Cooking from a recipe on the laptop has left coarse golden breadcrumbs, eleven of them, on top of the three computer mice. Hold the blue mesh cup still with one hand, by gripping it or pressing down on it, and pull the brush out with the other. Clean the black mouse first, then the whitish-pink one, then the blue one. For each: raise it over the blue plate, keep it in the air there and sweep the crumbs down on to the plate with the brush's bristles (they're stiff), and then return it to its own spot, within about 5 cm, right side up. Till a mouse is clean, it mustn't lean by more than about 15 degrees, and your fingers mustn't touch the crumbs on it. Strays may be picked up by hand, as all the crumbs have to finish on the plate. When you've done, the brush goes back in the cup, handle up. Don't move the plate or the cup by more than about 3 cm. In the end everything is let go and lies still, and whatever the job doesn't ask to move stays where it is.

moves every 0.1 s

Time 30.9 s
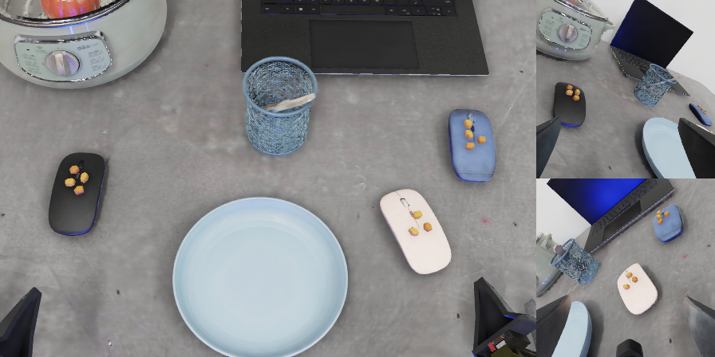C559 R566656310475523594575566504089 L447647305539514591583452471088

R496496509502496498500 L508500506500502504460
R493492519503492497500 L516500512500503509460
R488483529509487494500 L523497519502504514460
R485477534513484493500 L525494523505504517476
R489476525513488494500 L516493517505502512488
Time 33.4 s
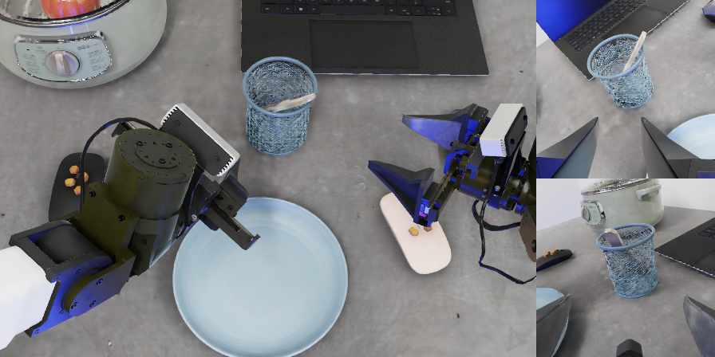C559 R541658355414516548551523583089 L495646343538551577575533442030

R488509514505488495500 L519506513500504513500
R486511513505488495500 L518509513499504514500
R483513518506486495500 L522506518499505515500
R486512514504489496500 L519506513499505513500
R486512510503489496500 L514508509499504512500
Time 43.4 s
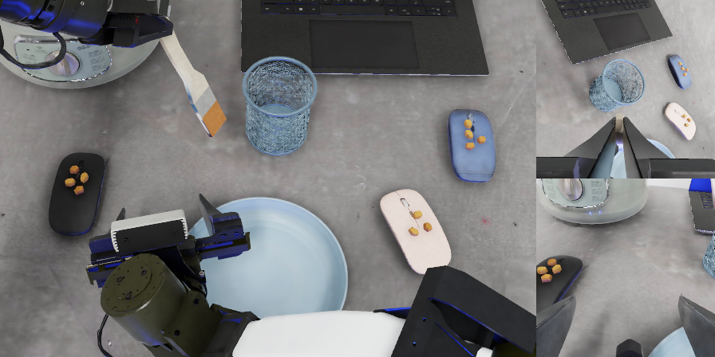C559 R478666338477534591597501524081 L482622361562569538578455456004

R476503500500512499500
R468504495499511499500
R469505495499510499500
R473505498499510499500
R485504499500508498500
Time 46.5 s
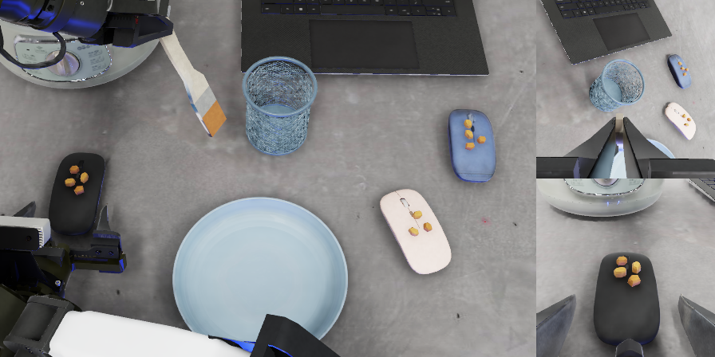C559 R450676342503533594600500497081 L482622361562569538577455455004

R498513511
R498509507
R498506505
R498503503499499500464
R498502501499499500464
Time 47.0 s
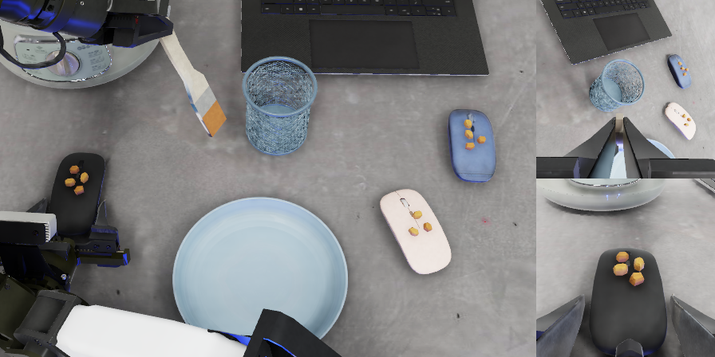C559 R450679344502533594600500497061 L482622361562569538577455455004

R499502501499499500478
R499502501499499500489
R499502500499499500489
R499502500499499500489
R501493499499498500490
R503483498499497500490
R509472496500495500490
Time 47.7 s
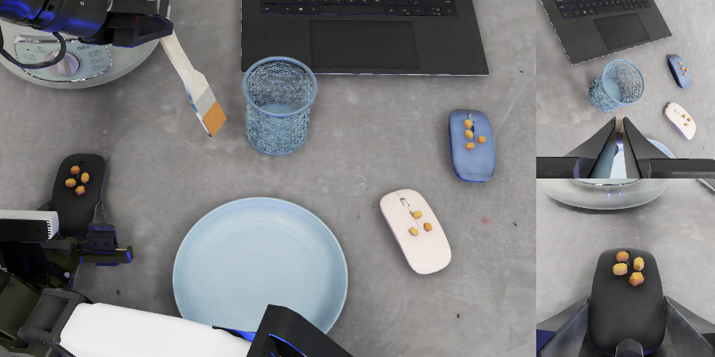C559 R451677343500536593600498501056 L482622361562569538577455455004

R514463495501495501490
R521468492502493502490
R528479488502491502490
R519488491502493502490
R518490491502493502490
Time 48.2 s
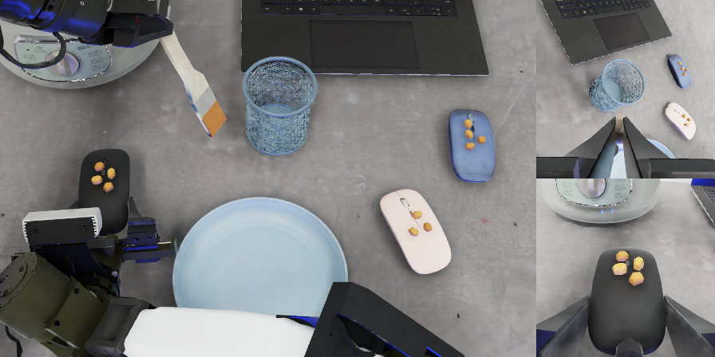C559 R462668339489536593599499512056 L482622361562569538577455455004

R525492488501490502490
R521492491502492502490
R520490492502491503490
R526492487502489502490
R520492490502490502490
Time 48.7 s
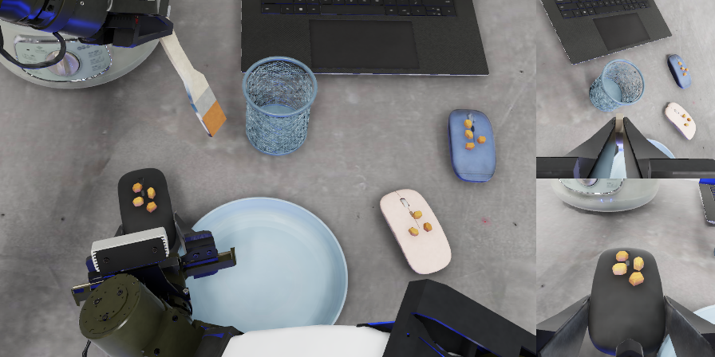C559 R475668333474536590596499528056 L482622361562569538577455455004

R520491491502489503490
R525493487502486502490
R524492489502487502490
R523491488502485503490 L502503492
R526492485502483503490 L504506485
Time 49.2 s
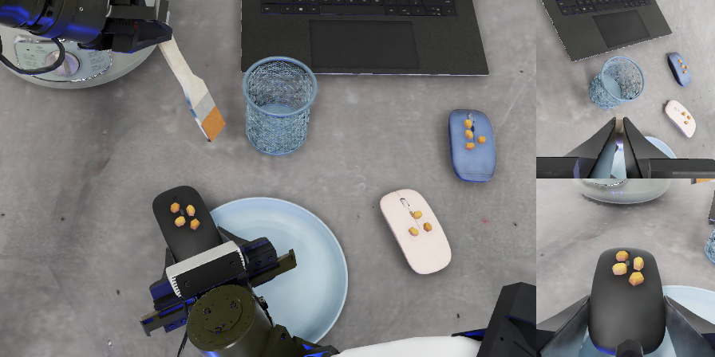C559 R489668327456537582588500548056 L482623359562569538577455455004

R520492489502486502490 L504505487
R519492489502486502490 L506507482502499500497
R525493485502483502490 L507512474
R521493488502486502490 L507508479
R520492488503485503490 L506507480503499500497
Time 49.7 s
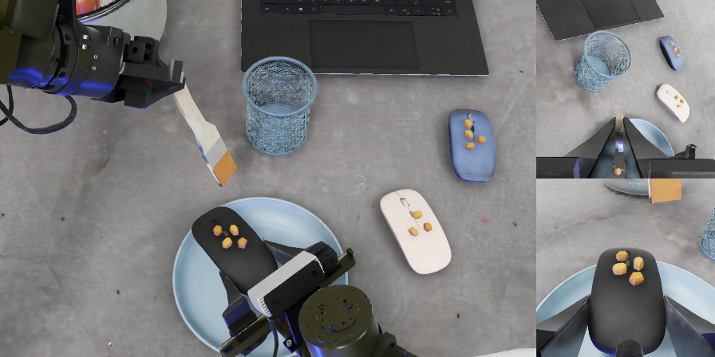C559 R501668322439537570575501566056 L485627348562569538577456454004

R523493485503483503490 L506511475503498500497
R521493487502486502490 L507509478
R515492488503487502490 L506506483
R514494488502488502490 L504507485
R514495490502489502490 L504506485
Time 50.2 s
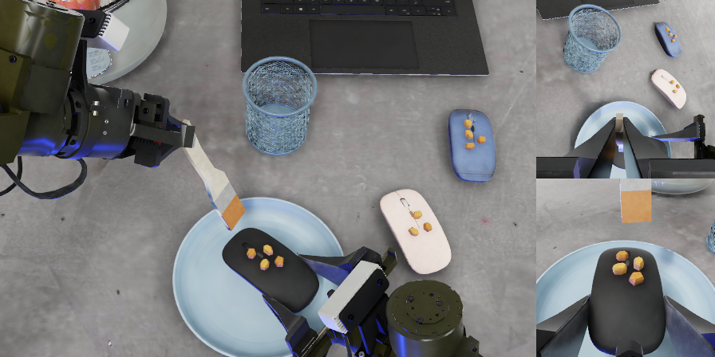C559 R512668316426536557561502579056 L488631337562568539577457453004

R511494491502490502490 L503505488502499500497
R508495492502492501490 L503504491
R503495494502495501490 L502501496
R503496495502496501490 L501501498
R505496496502496501490 L501502496
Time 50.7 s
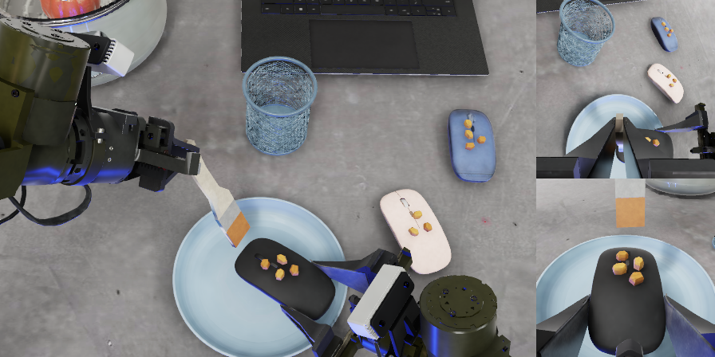C559 R516667314421535550554502584056 L489633332562567540577458452004

R505495496502495501490 L501503495
R505496495502495501490 L501502495
R505496494502495501490 L501502495
R503496495501496501490 L501501496
R501495497501497501490
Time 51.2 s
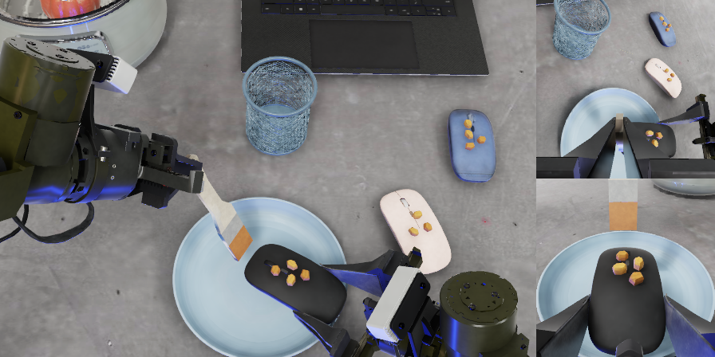C559 R518667313418535546550503587056 L490634329562567540577458452004

R500496498
R499496499
R498495499
R498494499
R499495500
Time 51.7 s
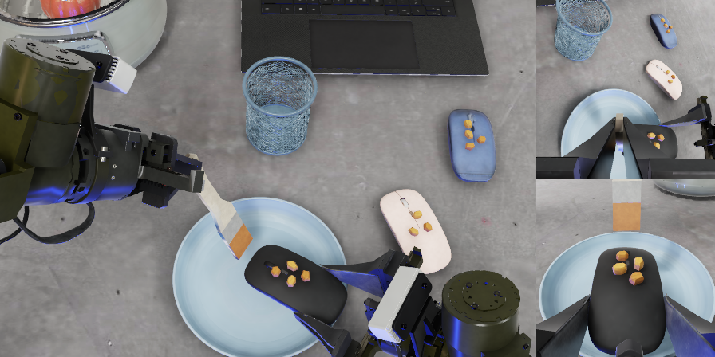C559 R518667312418535545549503587056 L490634330562567541577458453004

R499498500
hold
hold
hold
hold
L511495498498500501497
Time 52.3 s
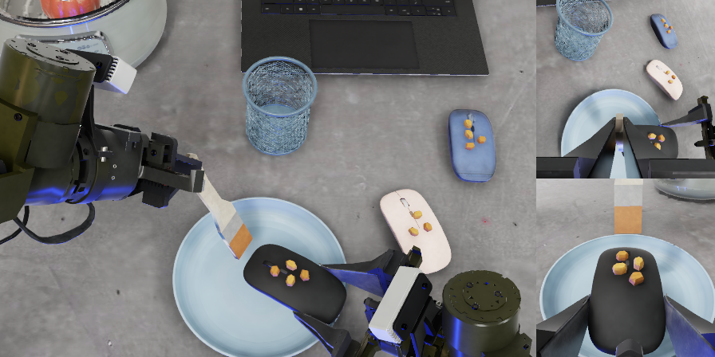C559 R518666313417534545549502587056 L491633330562567541577458453004

L521489495496500503497
L529491491494499504497
L531497488493498504497
L526500490493498504497
L526502490493498504497
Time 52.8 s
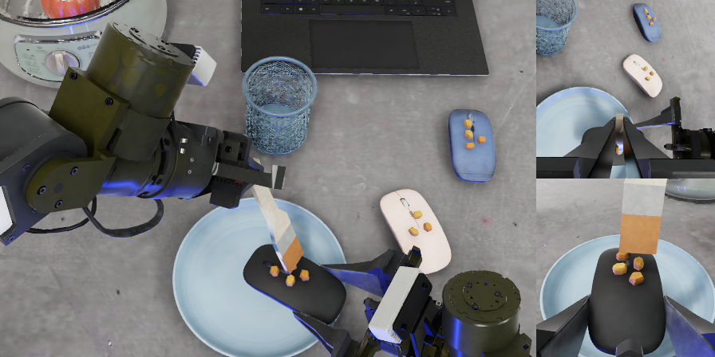C559 R518666312417534545549502587056 L505629326559573535579457456004

L528503489494498504497
L520511491495499503497
L508518496497499502497
L494511505
L487503510
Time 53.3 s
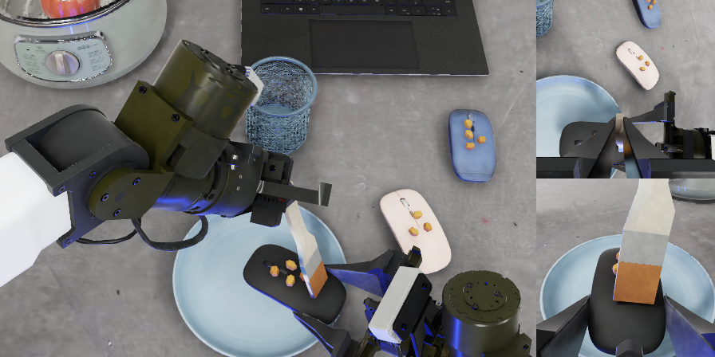C559 R518666312417534545549502587056 L511634324556577532581458459004

L483499514
L482501513
L481504512
L481505511
L481506511
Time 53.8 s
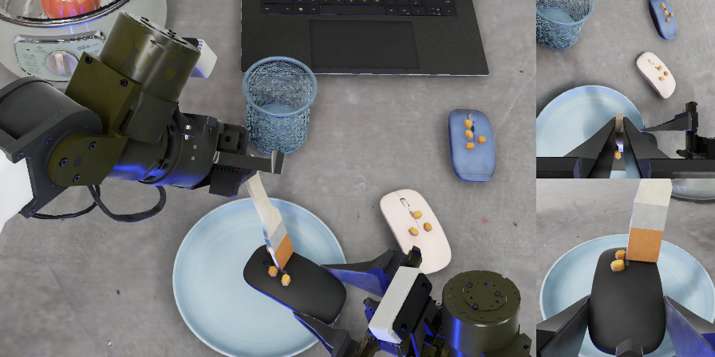C559 R518666313417534545549502587056 L503634330556576533581458460004

L481507511
L481505511
L481503510
L487494499502502499497
L493485488505502497497
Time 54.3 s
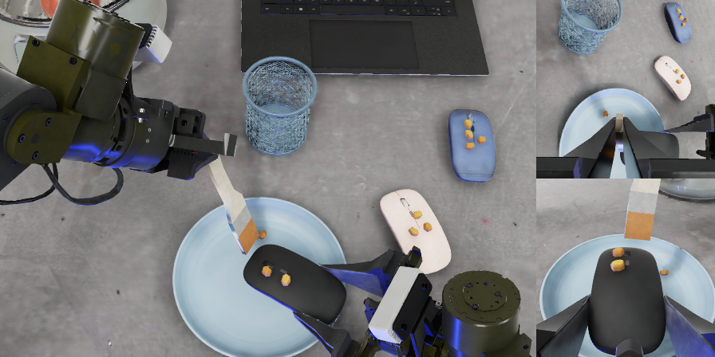C559 R518666312417534545549502587056 L494635335556576534582458460004

L504484476509502495497
L513488470511501493497
L513492475509500494497
L514495477510499494497
L516498474511499493497
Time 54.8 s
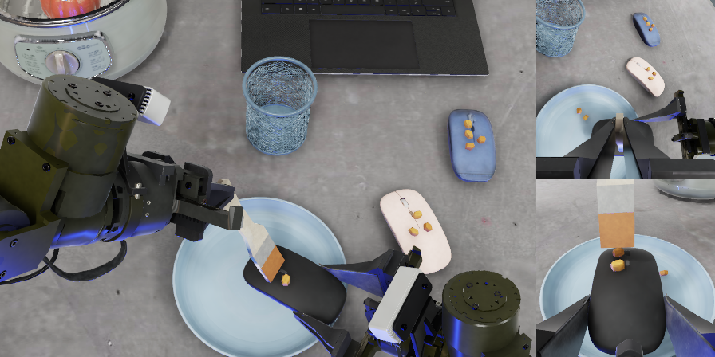C559 R518666312417534545549502587056 L499631320563564544576458451004

L514497480508499494497
L509502490506498496497
L505510494505498497497
L498509499503499498497
L492501506
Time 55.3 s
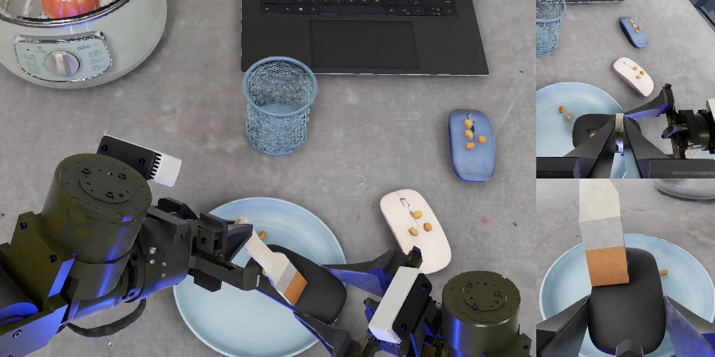C559 R518667313418534545549502587056 L501634315566557549575458449004

L486499511
L483500511
L481503511
L481505510
L489504505
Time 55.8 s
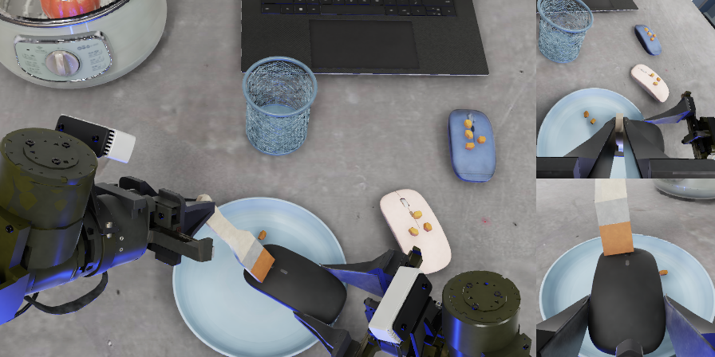C559 R518666313418534545549502587056 L493635320565556551575458450004

L491502504
L490502505
L489503506
L493503503
L492497504
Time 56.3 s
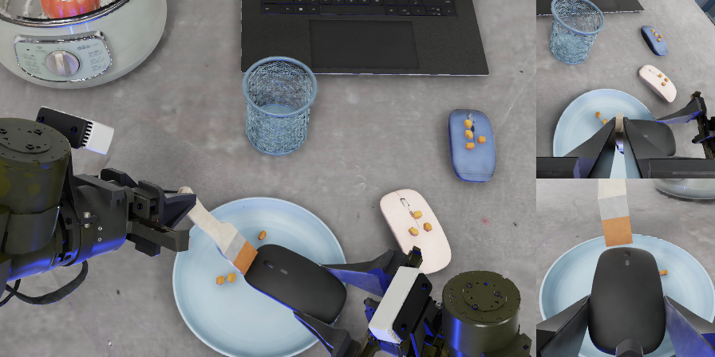C559 R518666313418534545549502587056 L489636323566556550575458449004

L490491508
L493492506
L498498500
L500501498
hold
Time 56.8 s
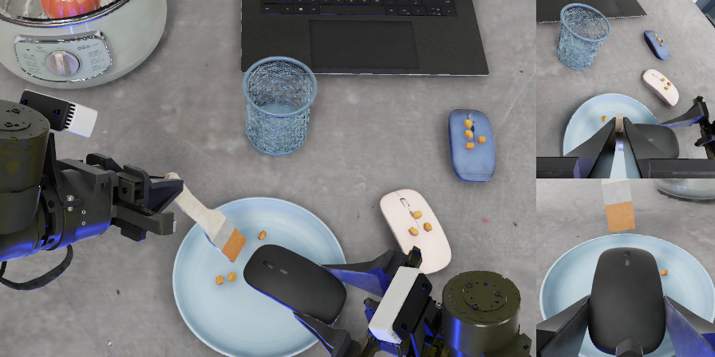C559 R518666312418534545549502587056 L486633325566556551575458449004

hold
hold
hold
hold
hold
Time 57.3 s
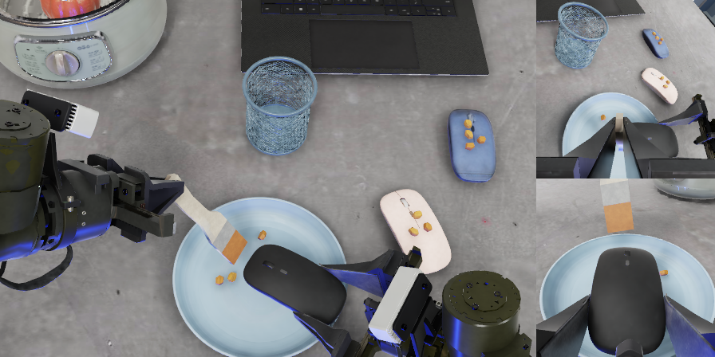C559 R518666312418534545549502587056 L486633324566556550575458448004

L499497509499500501497
L498493518498500501497
R493500503500504500490 L497490527497500502497
R486499507500508500490 L496489531496501502497
R486498510501510500490 L496491528496501502497
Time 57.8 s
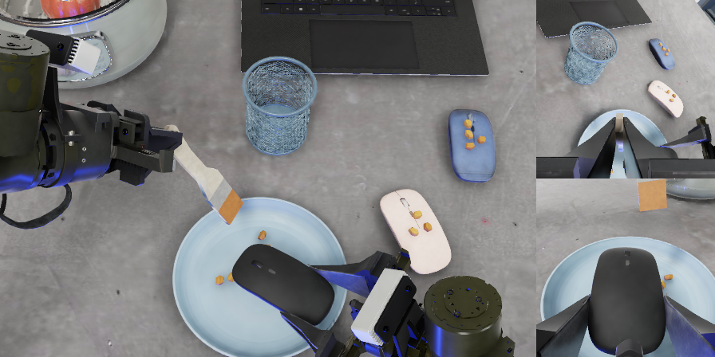C559 R514667313419534548552502585056 L485629336565559548575458450004

R483498514501513500490 L496492527496501502497
R478499516500515500490 L497490530496501503497
R478498517500516501490 L497490530496500503497
R477498518500518501490 L496491529495500503497
R474498519500520500490 L495491530495501502497
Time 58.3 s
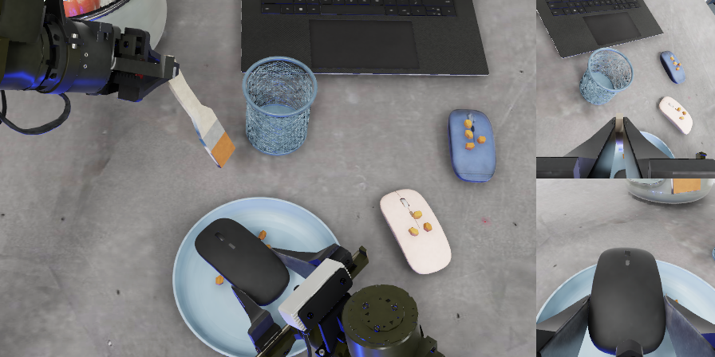C559 R501666319431534564569501573056 L484623352563564544577458452004

R480499516500517500490 L496493525496501502497
R481501516499518500490 L497497517496501502497
R476502518499520499490 L498497513496500502497
R481501514500516499490 L499498509
R482503514499516499490 L499501504
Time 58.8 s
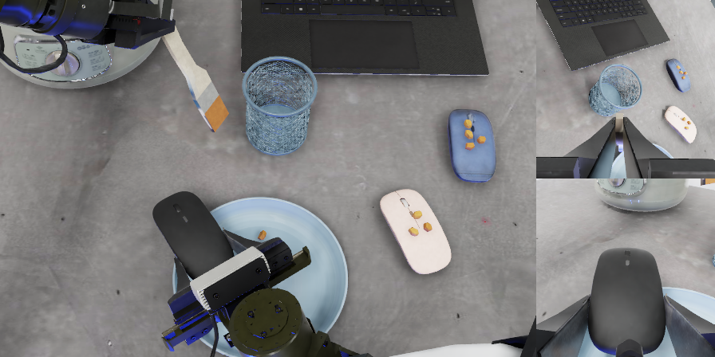C559 R488665325448533579584501554056 L483620361561567542578458453004

R478503517499519499490 L499503500
R481502513500516499490 L499503500
R483504512500516499490 L500502500
R478504516499518499490
R479503515499516498490
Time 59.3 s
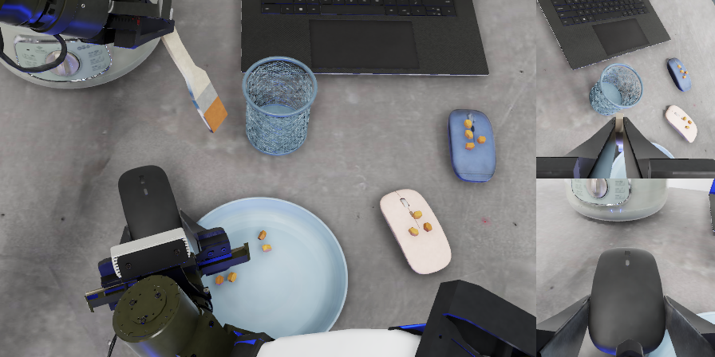C559 R474665332468533589594502533056 L482620361561567541578458454004

R479505513499515498490
R477506515500516497490
R480507514500514497490
R480508513500513497490
R477508514500513498490
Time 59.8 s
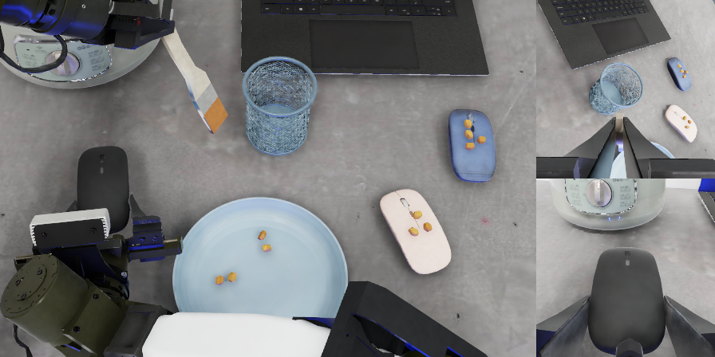C559 R460666339485533593599502515056 L482620361561568541578458454004

R480508512500512497490
R486515510499511496490
R490520508500510496490
R493522506500508496490
R498515503500506497490
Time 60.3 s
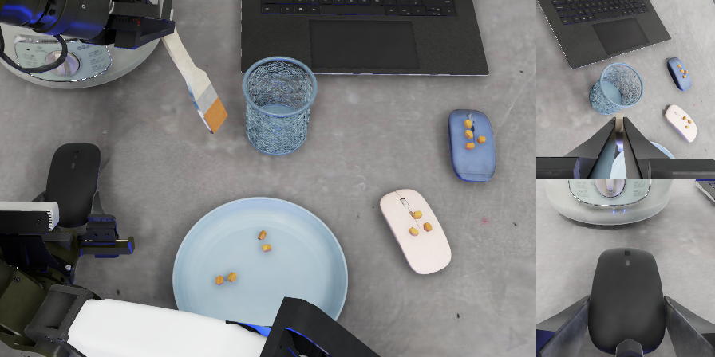C559 R450672343496535594600502503056 L482620361561568541578458454004

R501512502501505497490
R502511503502505498490
R503514502501504497490
R503513501501503497490
R503510501501503497490
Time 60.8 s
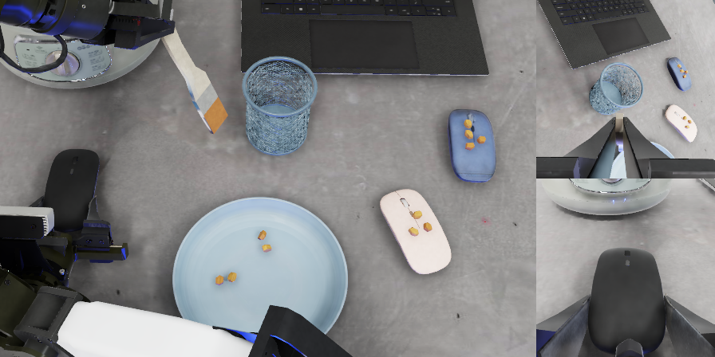C559 R449676344499535594600502500056 L482620361561568541578458454004

R504509501501503497490
R505510500501503497490
R506510500502503497490
R506507500502503498490
R505505500501502498490
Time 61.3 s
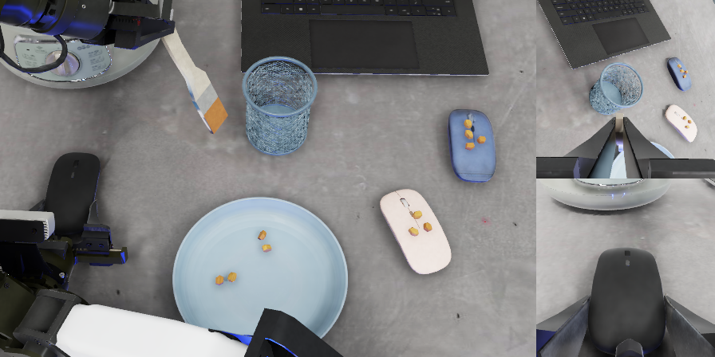C559 R449678344500534594600502499056 L482620361561568541578458454004

R505505500501502497525
R505505500501502497525
R505505500501502497517
R505505500501502497500
R504504500
